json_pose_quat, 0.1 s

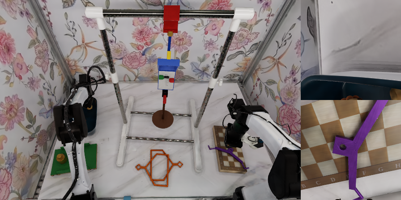R 244 -301 109, -1 0 -100, -93 36 0, 25. L 527 462 55, 29 48 -83, 0 -87 -50, 27. Camera -129 59 887, 64 0 -77, -1 -100 0
{"right": {"position": [0.244, -0.301, 0.109], "rotation": [0.003, 0.567, -0.823, -0.001], "gripper": 0.025}, "left": {"position": [0.527, 0.462, 0.055], "rotation": [0.257, -0.956, 0.036, -0.140], "gripper": 0.027}}

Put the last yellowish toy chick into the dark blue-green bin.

{"right": {"rotation": [0.003, 0.567, -0.824, -0.001], "gripper": 0.026}, "left": {"position": [0.522, 0.470, 0.036], "rotation": [0.260, -0.957, 0.037, -0.121], "gripper": 0.017}}
